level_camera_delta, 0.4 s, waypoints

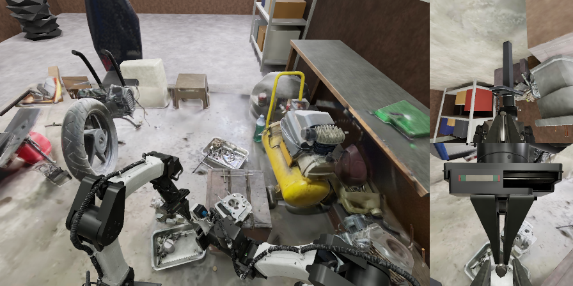R -67 679 298, -74 32 59, 63 0 78, 22. L -89 694 315, 52 74 -43, 63 1 77, 5. Camera 1118, 1 71 70, 100 -1 0

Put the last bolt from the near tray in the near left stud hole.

R500500500499500500495 L501499500500501500495
